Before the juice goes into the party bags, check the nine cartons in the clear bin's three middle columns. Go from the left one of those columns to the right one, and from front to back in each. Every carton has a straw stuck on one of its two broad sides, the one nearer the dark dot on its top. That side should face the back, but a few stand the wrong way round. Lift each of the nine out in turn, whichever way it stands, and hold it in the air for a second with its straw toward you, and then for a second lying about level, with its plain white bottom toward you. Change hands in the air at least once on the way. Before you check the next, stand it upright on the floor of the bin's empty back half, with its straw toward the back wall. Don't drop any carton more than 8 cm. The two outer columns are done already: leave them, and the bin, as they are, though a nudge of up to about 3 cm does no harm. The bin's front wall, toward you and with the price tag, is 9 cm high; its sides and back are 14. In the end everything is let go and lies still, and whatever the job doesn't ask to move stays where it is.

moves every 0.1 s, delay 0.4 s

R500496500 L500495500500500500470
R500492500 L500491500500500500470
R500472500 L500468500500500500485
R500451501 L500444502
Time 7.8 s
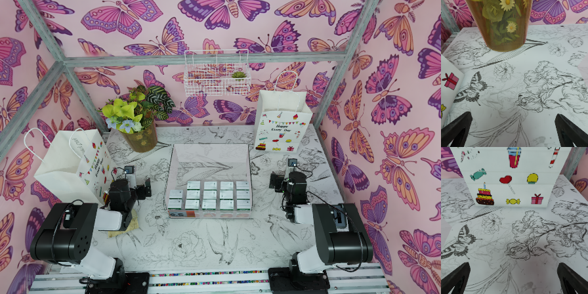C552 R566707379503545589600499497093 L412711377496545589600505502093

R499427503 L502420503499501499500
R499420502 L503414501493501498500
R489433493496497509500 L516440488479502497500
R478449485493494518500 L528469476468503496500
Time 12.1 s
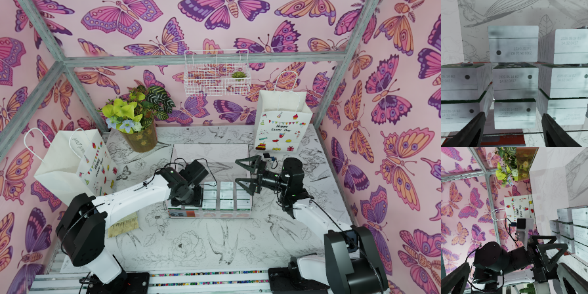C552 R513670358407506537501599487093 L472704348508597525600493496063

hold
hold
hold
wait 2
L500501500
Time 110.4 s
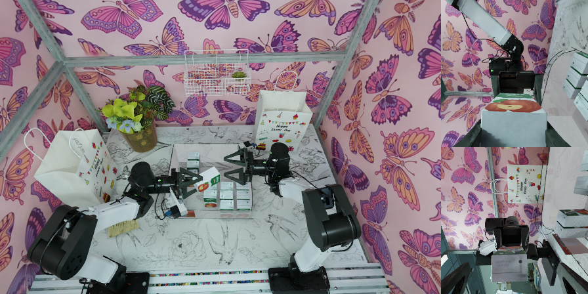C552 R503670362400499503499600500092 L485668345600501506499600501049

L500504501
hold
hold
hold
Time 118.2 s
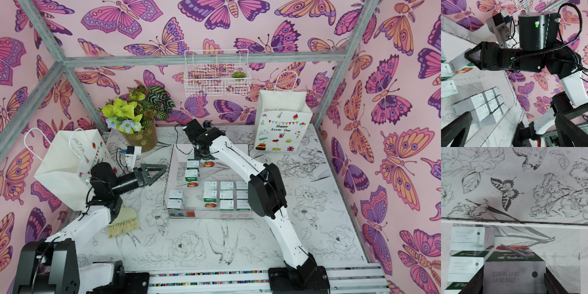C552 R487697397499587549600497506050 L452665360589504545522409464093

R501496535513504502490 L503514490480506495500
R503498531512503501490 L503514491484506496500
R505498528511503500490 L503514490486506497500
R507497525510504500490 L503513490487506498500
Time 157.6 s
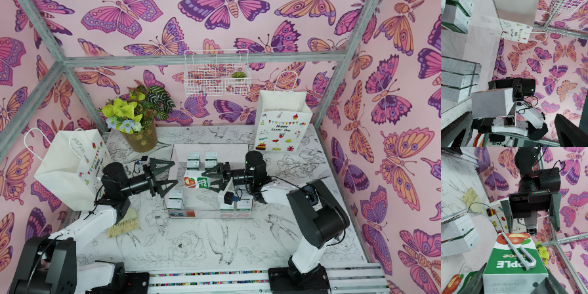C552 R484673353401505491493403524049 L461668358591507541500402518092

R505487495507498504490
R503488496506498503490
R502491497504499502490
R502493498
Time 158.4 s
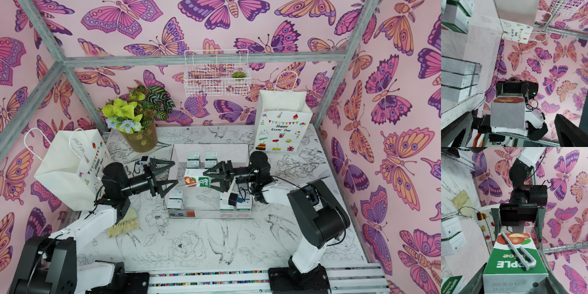C552 R485669351401500486498401515050 L461668358591507541500402518092

R500503501
R500502501
R500502501
R500502501
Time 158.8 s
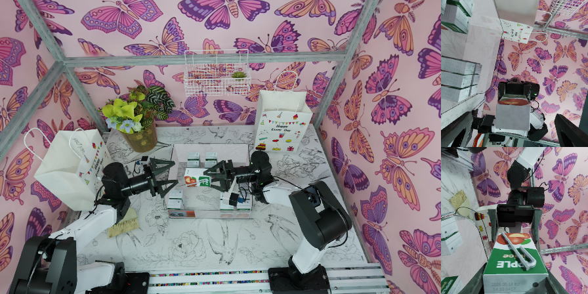C552 R485668350401500486498401513050 L461668358591507541500402518092

R499502501
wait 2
L503500499500500500495
L507500498500500500495
L521500495500501500492
L532500493500500499492
L538500493500500499492
L536500496501498499492
L522502503500496500492
L510502507500495500492
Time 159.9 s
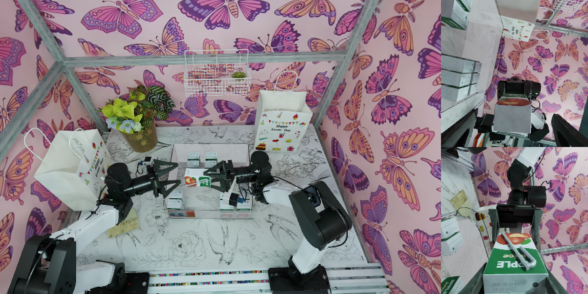C552 R485668350401500486498401514050 L465668357592508539501402518083

L501499509501495499492
L499498508501496499492
L499498507501497499492
L499499505500498500492
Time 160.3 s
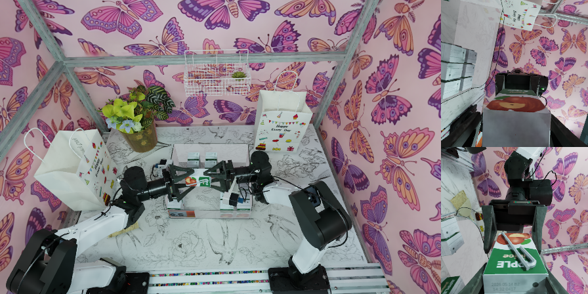C552 R485668350401500486498401514050 L477669353593508535502402518071

L499499504500499500492
L500499503501499500492
L500499503501500500492
L500499502501500500492
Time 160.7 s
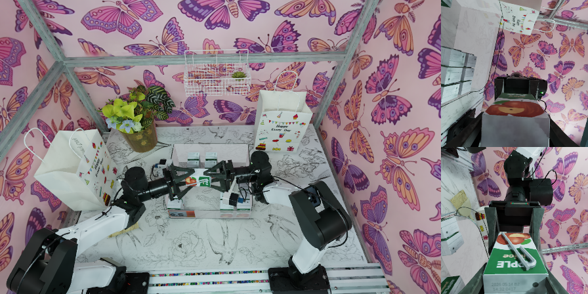C552 R485668350401500486498401514050 L477669354592508538501402518059

L500498502501500500492
L500498500501500500495
L500498500501500500506
L500498500
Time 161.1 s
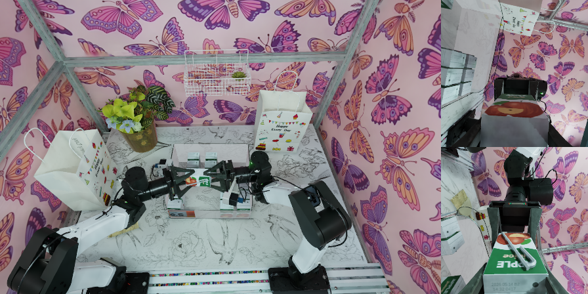C552 R485668351401500487498401515050 L477669355592508539501402518051

L500498500
L500498500
L500498501
L500498500
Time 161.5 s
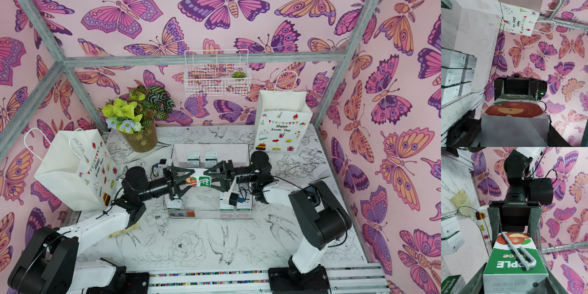C552 R485669351401500487498401515050 L477669355592508539501402518051

R501499500501500500540 L500498500501500500490
R502499500500500500540 L500498500
R513499498500500500529 L500498500
R524500496500500500505 L500496500
R535501494 L501496499503501500490
R539502489 L501496499504500500490
R528503489494496499500 L501497500517499506490
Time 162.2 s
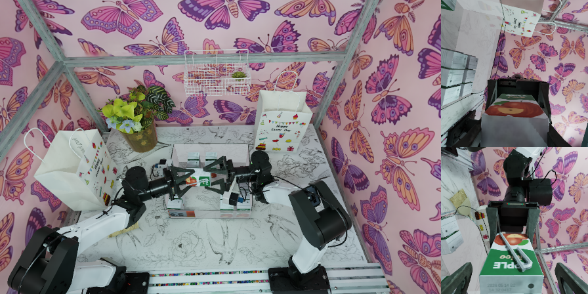C552 R486668351401500487498401514089 L477670355591509539501402519050

R517504491491495498500 L500497502529496512490
R511505497476495497500 L501497504547493522490
R510506503462496495500 L501497505560491530490
R512506510446497494500 L499496506569490538490
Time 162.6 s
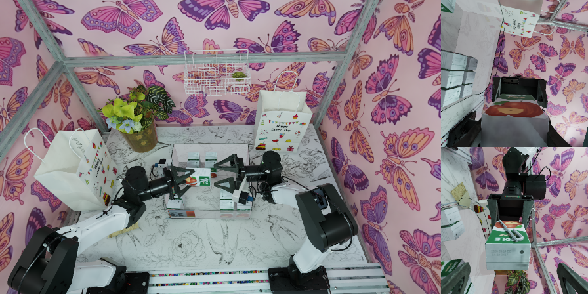C552 R495667353400499491500401512092 L477669355591509540502401516050

R511506513435498492500 L497498508572488543490
R511507514427498492500 L495501510572487549490
R510507513422498492500 L494503510571486552490
R510510512419497492500 L493504511569486556490
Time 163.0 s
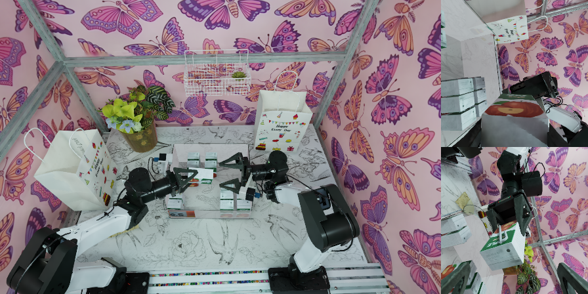C552 R499666353401499489498405530092 L479669356588509547523406476050

R509512511417497492500 L492503511568486559490
R507511507417498493500 L492502511565486563490
R504509504417498493500 L492502511563486565490
R502509501417499494500 L492501510560486568490
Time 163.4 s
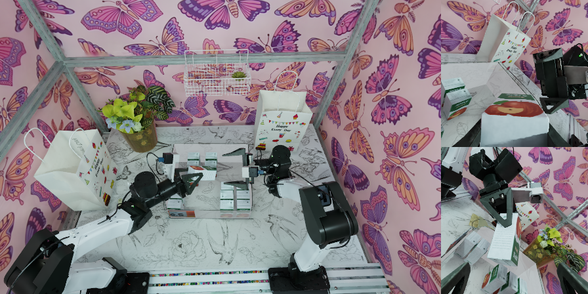C552 R502666359401498490493439579092 L481668358579511560559460430050

R502508500418499494500 L491501510557486570490
R502507499419500495500 L491499509550486566490
R502505498419501495500 L491496508545487561490
R502503498422501495500 L492493507533490545490
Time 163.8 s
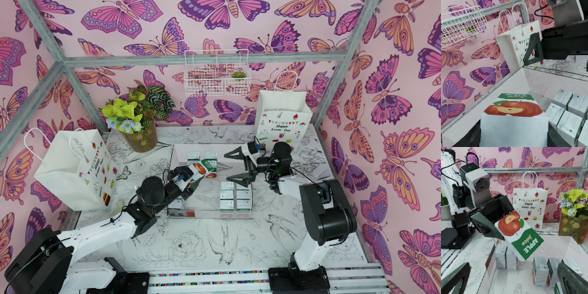C552 R504667362400498491491508599092 L482669359566513574563544436050

R502502498424502496500 L492491507523492531490
R502501498436502497500 L493489506515494516490
R502500498448502497500 L496490504509496507490
R502501497465501498500 L498492502506498502490
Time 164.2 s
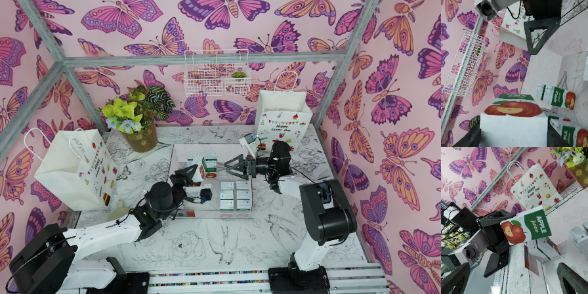C552 R504669362400498492493574566092 L481673361552515584518594472050

R502500497478501499500 L500492501504499499490
R502500497488500500500 L500491500503499497490
R502500497493500500500 L500492500503499497490
R502500497 L501492500502499497490
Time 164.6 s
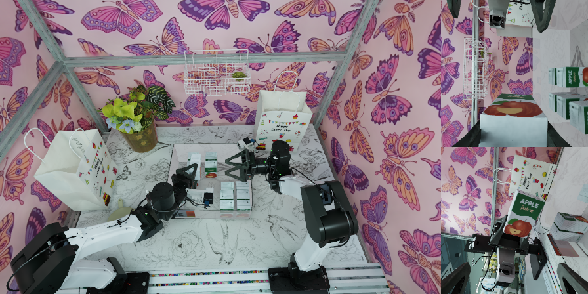C552 R504670362400498495497599514092 L478672362545514588497599486050

R502501497 L500495500501499497490
R502501497 L500498500
R502501497
R501500497
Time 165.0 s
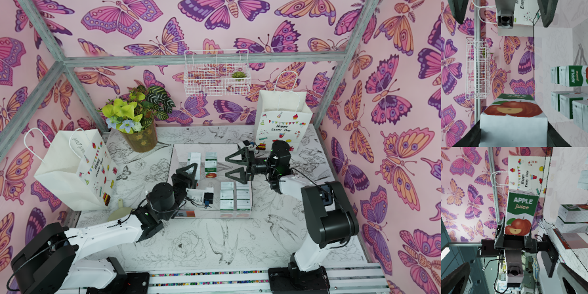C552 R504669362400498496498600500092 L478671362545512588497599488050

R500499498
hold
hold
hold
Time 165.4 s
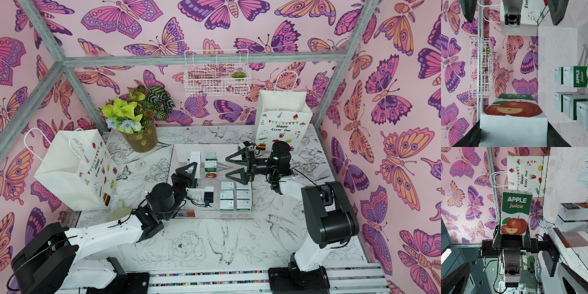C552 R504670362400498496498600498092 L478670362544510589498599489050

L500501500500501500490
L502501497500508501490
L503501493501515501490
L506501485501530500490
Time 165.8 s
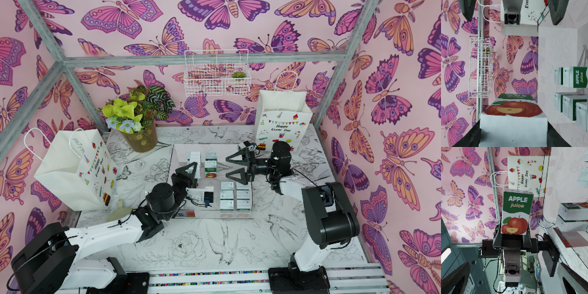C552 R504670361400498496498600499092 L478670362544510589499599489050

L507501478502541500490
L511501468504552500490
L517501458505560499490
L521502451506564499490
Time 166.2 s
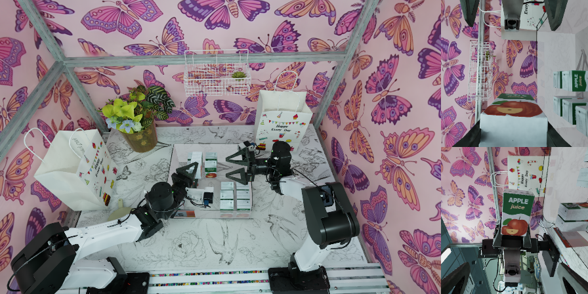C552 R504670361400498496498600499092 L479670362550511586499599488050

L521505448506566499490
L518500452507560498490
L512493455508553496490
L505493463507538497490
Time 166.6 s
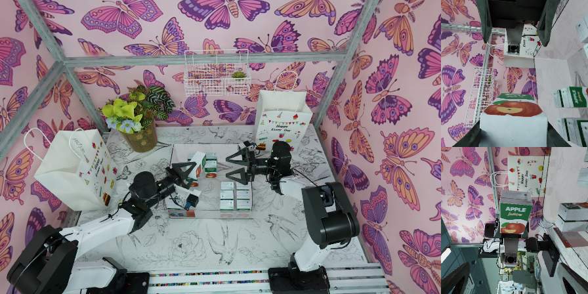C552 R504670361400498496498600499092 L479670360580508560498599489050

L500497471505526498490
L496502481502515500490
L496505489499508501490
L496507495497504502490
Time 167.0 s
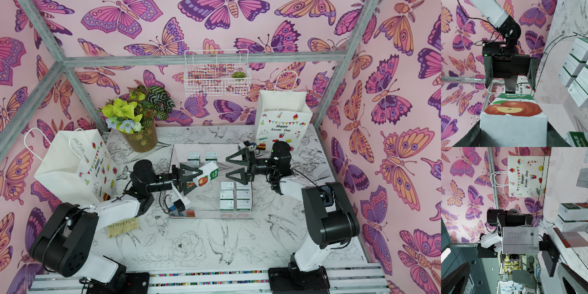C552 R504670361400498496498600499092 L485670351599503513498600494050

L496508497497503502490
L497508499497502502490
L498507499497501502490
L500506500497500502490
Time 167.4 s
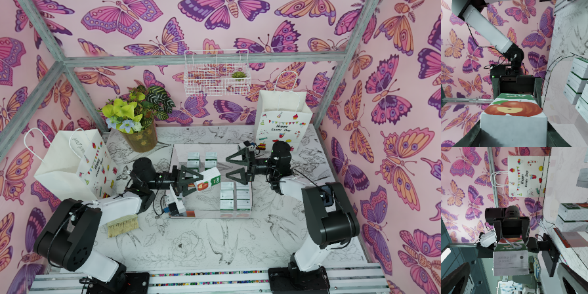C552 R504670361400498496498600499092 L486668346600500497500600500050

L500504500
L500502500
hold
hold
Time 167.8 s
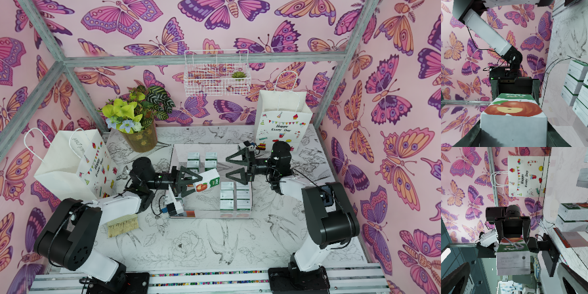C552 R504670361400498496498600499092 L485669345600501495499600499050

hold
hold
hold
R497501498500500500495
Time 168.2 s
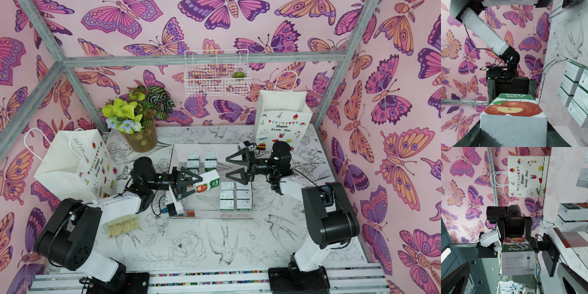C552 R504670361400498496498600499092 L485670345600502495498600497050

R494501496500500500495
R482503487500500500492
R471503480500500500492
R463502476501500500492
R464500479501501500492
R477499490501503500492
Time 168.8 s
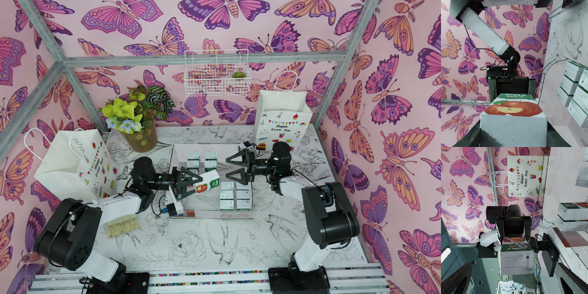C552 R504670361400498496498600499087 L485670345600502495498600497050

R487499497501504500492
R495498503501504501492
R498498503501503501492
R498498501500502501492
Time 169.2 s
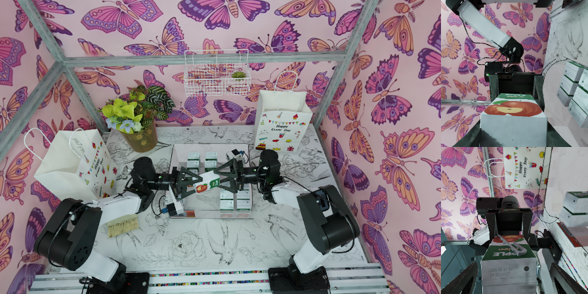C552 R493672352400499492499600498074 L485670345600502495498600497050

R498499501499501500492
R498501501498501500492
R498502500497501499492
R498503500497501499492
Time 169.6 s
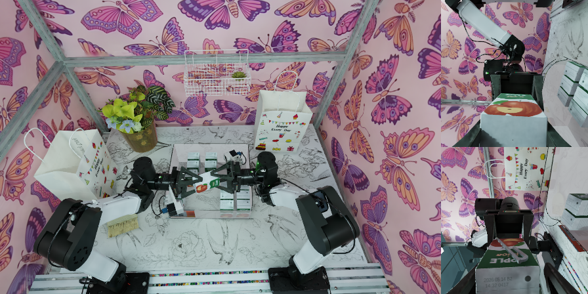C552 R491672352400498495498600501061 L485670345600502495498600497050

R498503500497501499492
R499504500497501499492
R499503500497501499495
R499503500497500499506
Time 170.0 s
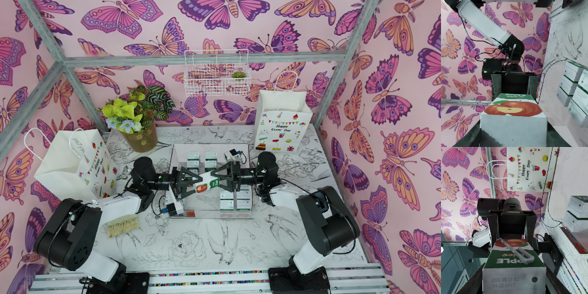C552 R491671352400498495498600502052 L485670345600502495497600496050

R499503500
R499504501
R499504501
R499504501498500499490 L499499500501500499540
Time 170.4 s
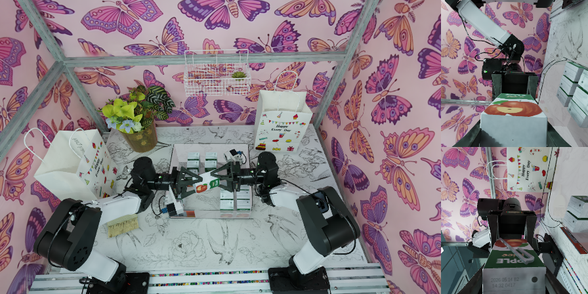C552 R491671352400498496498600502051 L485670345600502495497600496050

R499503501 L499499500501500499540
L489501497499500500528
R501495500504499502490 L480507493496500501500
R501495501504499502490 L468508488495500502500
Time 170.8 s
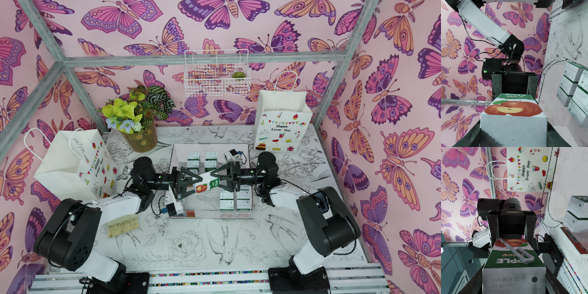C552 R491671352400498496498600500051 L485670345600502495498600497057

R502494501505499502490 L462508483495501502500
R502495506505501499490 L469508486492501502500
R500496511505501497490 L478510491490500502500
R498496521508506484490 L483512504476495502500
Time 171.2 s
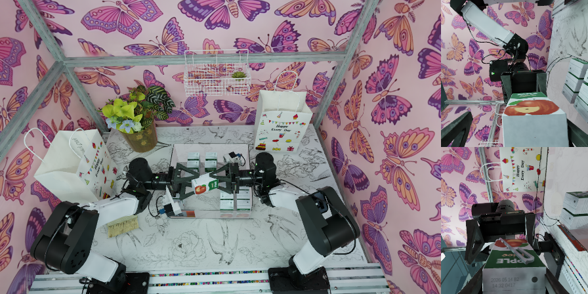C552 R490673351400500496500600495050 L480667344600500497500600502092

R496493532513510474490 L482517513460490503500
R497496537517515458490 L478518522439485501500
R501504534519517446490 L475519526423482498500
R503520530516517435490 L472522529410479493500
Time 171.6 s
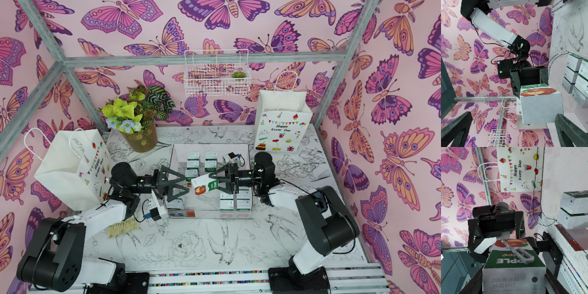C552 R490674352400503496503600495050 L472665342600499500501600506093

R507533529514517428490 L470525530403478488500
R515548529510517425490 L470527527401478483500
R524556527507518423490 L471528524401479478500
R531544520506516428490 L478528517403483475500
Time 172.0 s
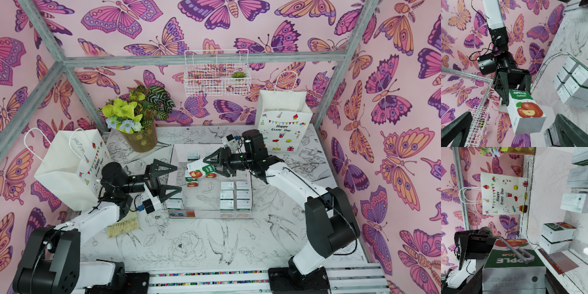C552 R486669367407535515536593509050 L465663347599500514505594467092

R533526514506513435490 L484528512405487472500
R535513505505510452490 L491527507408491470500
R534506500504508466490 L494526504410493469500
R533514496502506478490 L497523502412494468500
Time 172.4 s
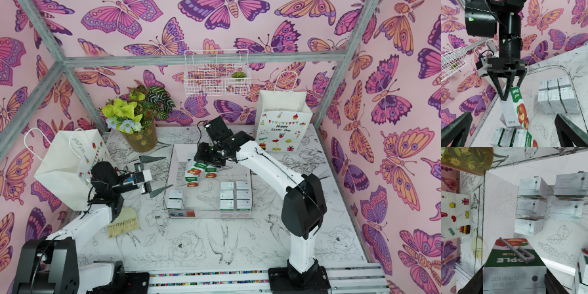C552 R480679376452582531587548510050 L456662354594502534530541414092

R524522499503505487490 L497522501413494468500
R515534501503503493490 L498521501414495468500
R508537502504502497490 L498520500416495468500
R502522509508502501490 L498520500424496472500
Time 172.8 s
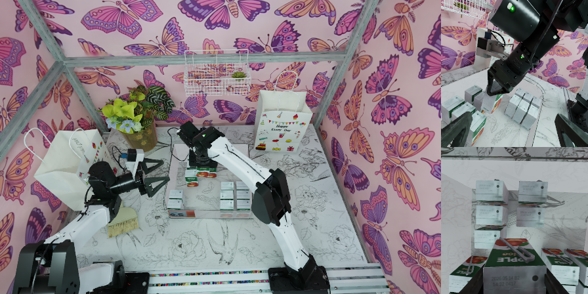C552 R484687379493593536600505505050 L454663356592504539537462415092

R497510516510502504490 L498520500432496475500
R496498521511502504490 L498520500449497482500
R498494522510502503490 L498519500462498488500
R501495518508502502490 L498519500474498493500
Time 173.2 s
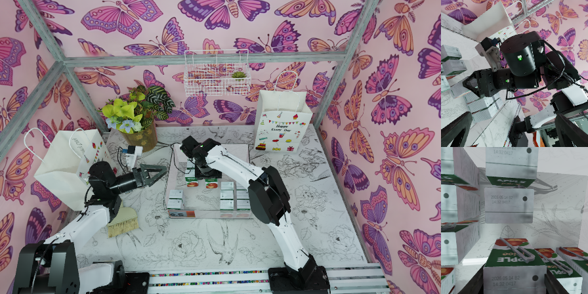C552 R490705375506595530600492504050 L453663357592503539519409464092

R504500512506501500490 L498519500481499496500
R507503509504501498490 L498519500485499498500
R508502507503501498490 L498519500487499499500
R507498508503502498490 L498519500488499499500
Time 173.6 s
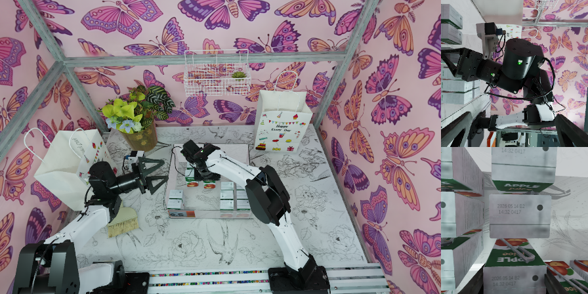C552 R487709378501594535600497504050 L453663358592503540502400503092

R507498507503502498490 L498517500490499499500
R508498506503502497490 L499514501493499500500
R508498506503502497490 L499509502496500500500
R508498506503502497490 L500505502
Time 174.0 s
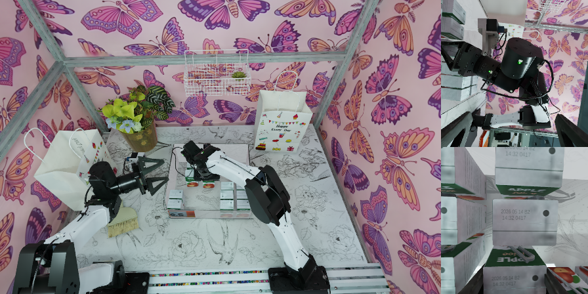C552 R486711379500593536600498504050 L453664358592504540500400510092

R508498506502502497490 L500502501
R507499505502502498490
R506499504
R503499502
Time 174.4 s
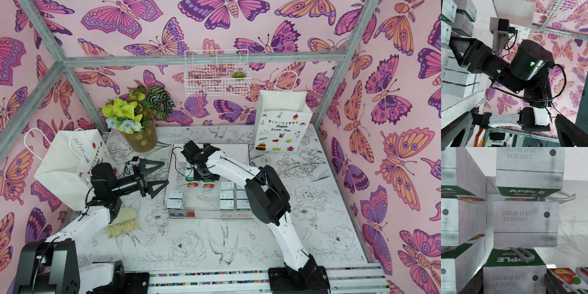C552 R486711379500593537600498504050 L452668358591506541499402517092

hold
hold
hold
hold
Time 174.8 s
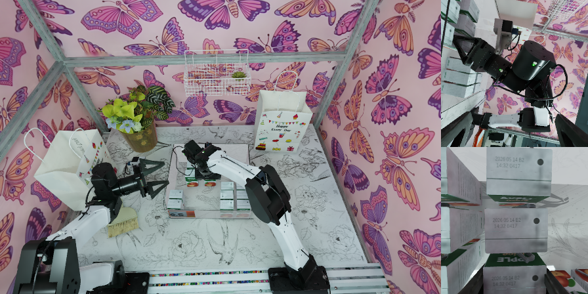C552 R488711381502592538600496502050 L452669358591507541499402518092

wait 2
R499500499500499500514
R499500499500499500514
R500500500500500500511
R500500498
R501493497
